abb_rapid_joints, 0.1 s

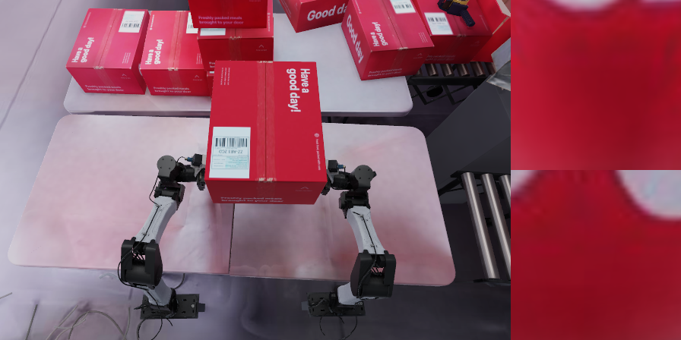R joints -3 95 66 37 -83 6, 387 -163 347, 17 99 2, 98 -17 4, 3. L joints -8 103 76 35 82 -5, 396 86 341, 0 -100 2, -100 0 -3, 3. Camera -17 0 1248, 42 -1 -91, -1 -100 1
T_ROB_R: MoveAbsJ [-3.5,94.6,66.2,36.6,-83.5,5.8], vmax, fine, tool0;
T_ROB_R: g_MoveTo 2.6;
T_ROB_L: MoveAbsJ [-7.8,103.3,75.8,34.5,81.9,-5.4], vmax, fine, tool0;
T_ROB_L: g_MoveTo 3.0;

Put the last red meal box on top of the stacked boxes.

T_ROB_R: MoveAbsJ [-3.9,95.3,61.6,35.7,-80.0,6.6], vmax, fine, tool0;
T_ROB_R: g_MoveTo 2.9;
T_ROB_L: MoveAbsJ [-6.8,104.1,70.3,35.6,81.4,-2.8], vmax, fine, tool0;
T_ROB_L: g_MoveTo 1.3;
